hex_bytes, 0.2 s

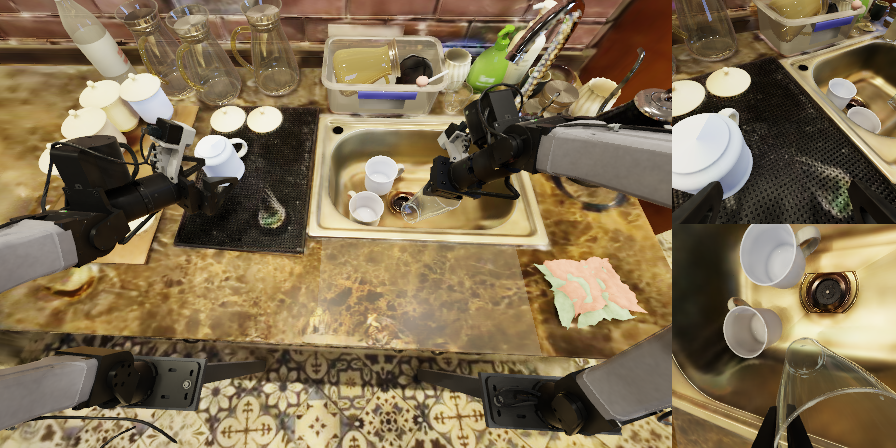R 193 514 322, -35 90 25, 93 37 -1, 8. L -243 440 323, 54 47 70, 82 -8 -57, 91. Camera 734, -2 90 43, 100 2 0

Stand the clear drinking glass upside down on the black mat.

7F46FF7C78C581281FFFF84B8727D276B84180E000
